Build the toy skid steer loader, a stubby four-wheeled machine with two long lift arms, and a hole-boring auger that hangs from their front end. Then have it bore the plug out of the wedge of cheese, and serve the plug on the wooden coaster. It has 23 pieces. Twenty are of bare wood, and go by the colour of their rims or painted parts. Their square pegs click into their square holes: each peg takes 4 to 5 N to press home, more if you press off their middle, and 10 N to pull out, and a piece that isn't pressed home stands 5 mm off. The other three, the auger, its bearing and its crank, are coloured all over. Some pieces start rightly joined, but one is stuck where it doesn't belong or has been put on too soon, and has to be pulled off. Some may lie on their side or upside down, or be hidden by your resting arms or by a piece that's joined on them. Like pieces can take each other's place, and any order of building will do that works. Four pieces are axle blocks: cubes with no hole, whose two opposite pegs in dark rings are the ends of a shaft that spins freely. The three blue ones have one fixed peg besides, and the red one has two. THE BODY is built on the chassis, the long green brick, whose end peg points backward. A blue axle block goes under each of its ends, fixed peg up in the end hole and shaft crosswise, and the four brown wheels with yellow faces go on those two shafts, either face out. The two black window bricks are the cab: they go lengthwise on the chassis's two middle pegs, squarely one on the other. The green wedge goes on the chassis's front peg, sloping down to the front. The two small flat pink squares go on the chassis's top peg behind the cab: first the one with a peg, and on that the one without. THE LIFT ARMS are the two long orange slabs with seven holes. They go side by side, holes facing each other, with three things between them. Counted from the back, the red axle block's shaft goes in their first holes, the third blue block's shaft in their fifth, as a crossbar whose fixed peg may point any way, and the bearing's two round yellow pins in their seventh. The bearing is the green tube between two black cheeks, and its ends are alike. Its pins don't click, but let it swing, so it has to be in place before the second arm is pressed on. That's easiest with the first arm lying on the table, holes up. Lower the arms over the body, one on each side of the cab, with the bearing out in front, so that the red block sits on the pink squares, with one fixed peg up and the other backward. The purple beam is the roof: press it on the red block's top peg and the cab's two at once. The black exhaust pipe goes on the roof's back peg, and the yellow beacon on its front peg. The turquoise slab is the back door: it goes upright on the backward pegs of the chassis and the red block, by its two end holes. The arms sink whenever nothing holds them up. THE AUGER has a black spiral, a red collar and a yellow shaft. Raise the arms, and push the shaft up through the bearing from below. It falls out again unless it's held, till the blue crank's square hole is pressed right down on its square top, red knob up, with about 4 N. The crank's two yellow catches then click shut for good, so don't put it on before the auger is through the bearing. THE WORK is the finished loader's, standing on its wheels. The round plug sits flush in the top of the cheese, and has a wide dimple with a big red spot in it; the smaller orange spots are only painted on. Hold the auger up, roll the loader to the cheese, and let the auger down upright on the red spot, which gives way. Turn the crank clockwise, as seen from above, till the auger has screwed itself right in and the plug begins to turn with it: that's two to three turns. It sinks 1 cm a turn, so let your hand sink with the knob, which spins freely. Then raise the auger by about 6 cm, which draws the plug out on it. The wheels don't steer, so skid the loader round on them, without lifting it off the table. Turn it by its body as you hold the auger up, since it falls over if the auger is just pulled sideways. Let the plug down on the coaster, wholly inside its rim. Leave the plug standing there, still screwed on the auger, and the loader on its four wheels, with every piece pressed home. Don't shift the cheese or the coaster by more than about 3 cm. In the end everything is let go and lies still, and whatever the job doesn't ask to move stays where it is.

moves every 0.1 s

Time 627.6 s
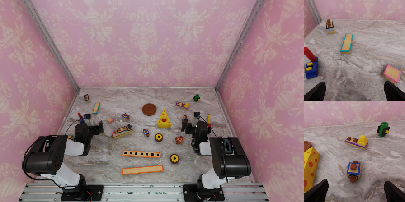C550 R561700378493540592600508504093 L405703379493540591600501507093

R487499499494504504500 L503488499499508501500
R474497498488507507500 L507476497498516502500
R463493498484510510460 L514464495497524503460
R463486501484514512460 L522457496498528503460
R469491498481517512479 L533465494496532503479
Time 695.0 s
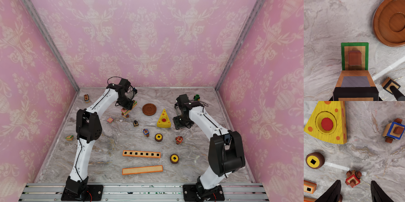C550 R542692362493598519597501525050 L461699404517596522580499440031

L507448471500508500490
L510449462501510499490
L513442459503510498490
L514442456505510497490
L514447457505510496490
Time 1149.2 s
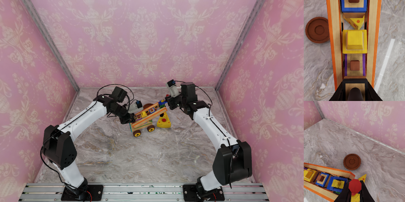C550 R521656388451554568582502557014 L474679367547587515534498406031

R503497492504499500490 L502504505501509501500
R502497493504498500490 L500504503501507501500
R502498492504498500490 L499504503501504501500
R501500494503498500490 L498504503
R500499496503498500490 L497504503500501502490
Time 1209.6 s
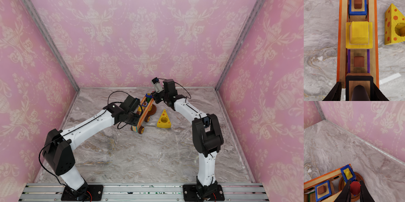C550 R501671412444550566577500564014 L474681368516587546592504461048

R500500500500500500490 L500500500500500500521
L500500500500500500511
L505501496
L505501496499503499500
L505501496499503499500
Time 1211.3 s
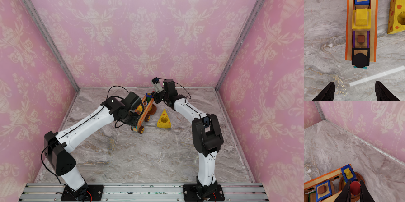C550 R501671412444550566577500564014 L470670360504592540592512463064

L507448490508502487500
L509454494509503487500
L511460497509503487500
L512462499509503487500
L513462499509503487500
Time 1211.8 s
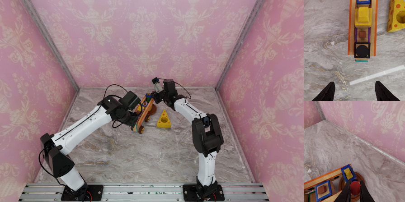C550 R501671412444550566577500564014 L469666358504592540592512463064

L513462499509503487500
L513464500508503488500
L511472501506502489500
L509486502503502493500
L507499501500501497500
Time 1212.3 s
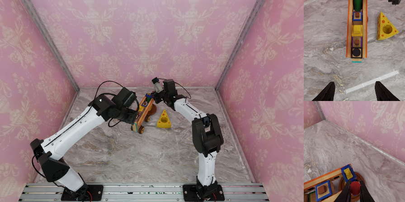C550 R501671412444550566577500564014 L471656357515587547592505462064

L505504502
L503505502
L502505502
L501505502
L501504502
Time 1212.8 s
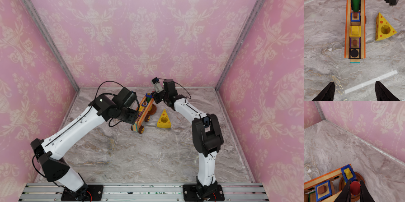C550 R501671412444550566577500564014 L472656358516587546592504462064

L500504501
hold
hold
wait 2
R500500499500500500508 L486499507500496500500
L472499514500491500500
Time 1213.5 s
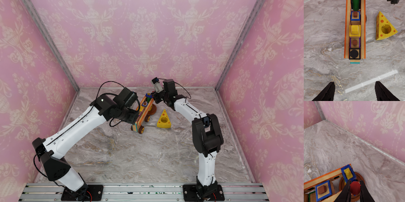C550 R501671412444550566577500564014 L471657358515588546593504462064

R500500500500500500509 L461499519500488500500
L454499521500486500500
L468500512500490500500
R500500499500500500514 L469499509500491500500
L465499510500490500500
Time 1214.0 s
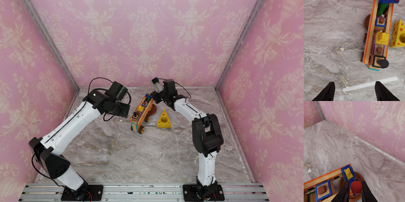C550 R501671412444550566577500564024 L459657367508588548597504477064

R500500499500500500496 L457499514500488500500
R500500500500500500490 L451499517500486500500
R500501500500500500495 L467499509500491500500
R500500500500500500505 L475499506500493500500
R500500500500500500505 L477499506500494500500
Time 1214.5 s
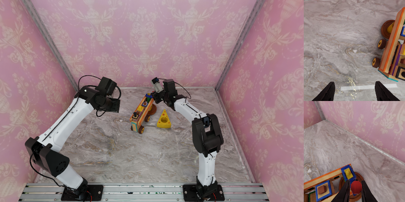C550 R501671412444550566577500564020 L445657373501588548600504492064

R500500500500500500508 L478499506500494500500
R500500500500500500505 L478499507500494500500
R500500500500500500509 L486499504501496500500
R500500500500500500506 L492499503
R500500500500500500512 L495499502
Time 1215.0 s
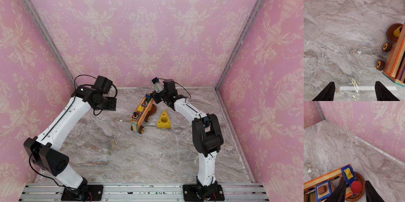C550 R501671412444550566577500564035 L440657375498587549600504497064

R500500500500500500509 L495500501
R500500500500500500505 L495500500
L495500500
L495500500
L496500499
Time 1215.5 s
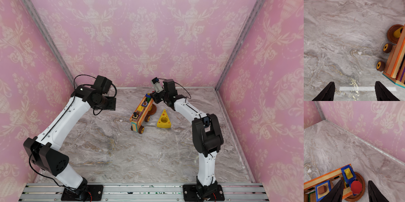C550 R501671412444550566577500564041 L440657376498587549600504498064

R502498498500500500510 L497500499
R503496497500500500510 L499500499
R506490493500500500508
R508484488
R512475483
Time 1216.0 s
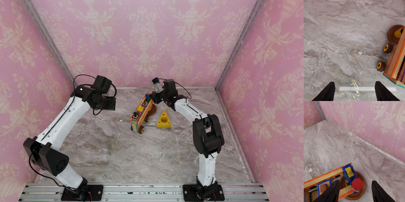C550 R501670411444550566577500564053 L439657376498587549600504498064

R514471481
R513478484
R512485486
R511494487496499499500
R510497487495499499500
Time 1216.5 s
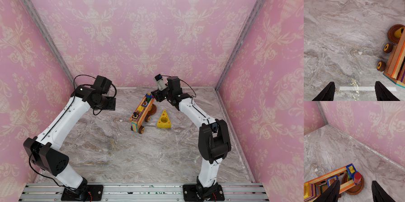C550 R505660407444548568577499564053 L439657376498587549600504498064

R510496488496499499500
R509493489
R507492489
R507493490
R507494490
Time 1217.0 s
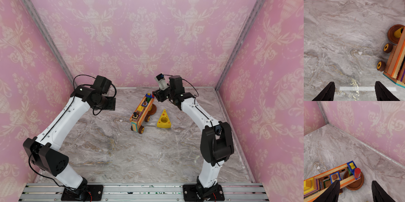C550 R507657404444549567577500564053 L439657376498587549600504498064

R507494491
R506496493
R505498494
R504500495
R504499496
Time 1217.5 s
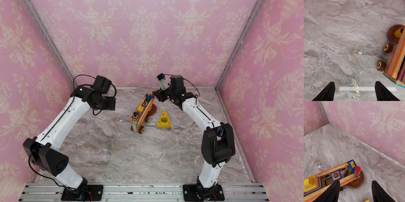C550 R508656403444549567577500564053 L439657376498587549600504498064

R503499496
R503499496
R503498496
R502499497
hold
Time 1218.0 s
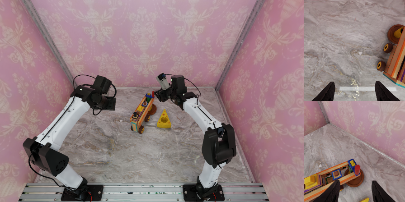C550 R509655402444550566576501565053 L439657376498587549600504498064

R500502500
R500503500
R500503500
R500503501
R500502501
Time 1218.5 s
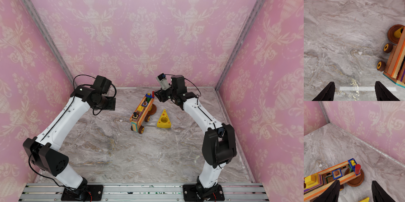C550 R509656402444550566576501565053 L439657376498587549600504498064

R499501501
hold
hold
hold
hold
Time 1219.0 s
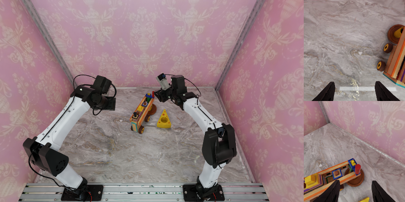C550 R509656402444550566576501565053 L439657376498587549600504498064

hold
hold
hold
hold
hold
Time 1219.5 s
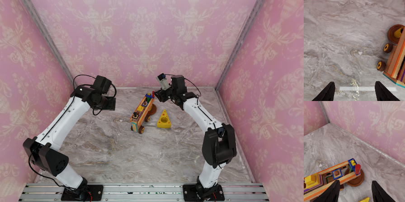C550 R509656402444550566576501565053 L439657376498587549600504498064

done
